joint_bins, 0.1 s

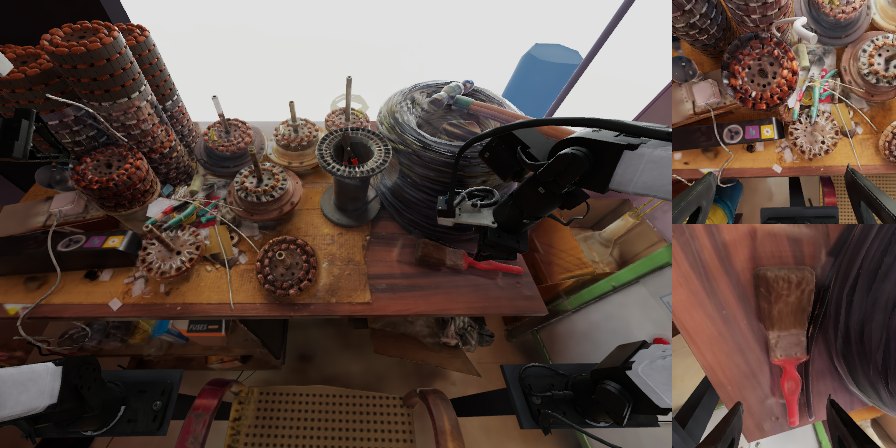R joints 29 87 65 -60 0 -44, 250 -259 102, 12 8 -99, 95 -29 9, 58. L joints 11 77 99 -84 6 12, 275 440 304, 48 0 -88, -3 -100 -2, 92. Camera -26 24 549, 59 -1 -81, -1 -100 1

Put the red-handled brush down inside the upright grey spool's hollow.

127 130 128 128 129 126 164 128 128 128 128 128 128 255
